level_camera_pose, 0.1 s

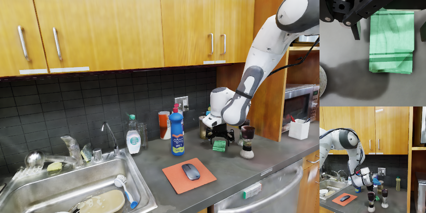R 315 427 822, 11 97 23, -91 0 42, 87. Camera 441, -2 21 98, 100 8 0
R579607455511597523409500542087

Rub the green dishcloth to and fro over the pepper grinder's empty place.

R579607455511597523409501542083
